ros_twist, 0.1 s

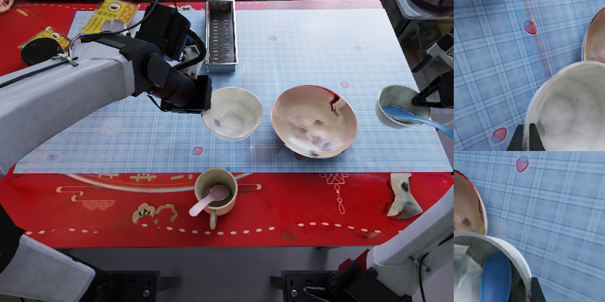R 385 -448 114, 29 38 -88, 24 -92 -32, 7. L 372 32 123, 30 -41 -86, -27 -90 33, 7. Camera 36 -18 578, 44 1 -90, 0 -100 -1

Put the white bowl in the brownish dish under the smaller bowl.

right_twist: {linear: {x: 0.000, y: 0.000, z: 0.000}, angular: {x: -0.03, y: -0.03, z: 0.01}}
right_gripper: {position: 0.000}
left_twist: {linear: {x: 0.022, y: -0.141, z: 0.005}, angular: {x: 0.01, y: -0.01, z: 0.03}}
left_gripper: {position: 0.000}
